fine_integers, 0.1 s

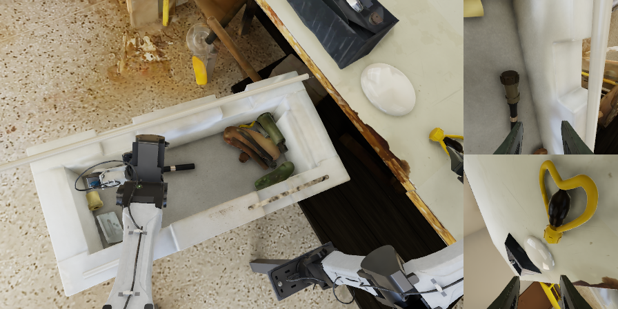R 165 -479 592, 68 -32 -66, -45 53 -72, 44. L 416 101 288, 55 4 -84, 83 -13 54, 41. Camera 176 101 1095, 21 -27 -94, -38 -91 18
16458,-47919,59160,-9973,22456,-8406,4361,41572,10105,28783,20366,18010,6473,4136

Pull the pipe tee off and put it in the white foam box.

done
